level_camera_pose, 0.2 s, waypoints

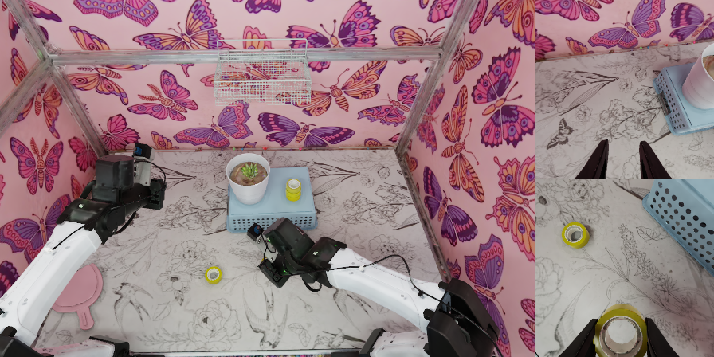R 1 772 347, -41 84 35, 64 -1 77, 44. L -286 634 500, 13 61 79, 99 0 -16, 30. Camera 892, 0 77 63, 100 0 0
R500693337459584535564499577044 L429659375513561579599500484030

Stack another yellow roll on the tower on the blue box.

R505685348464586536570500571034 L429658375513561579599500484031
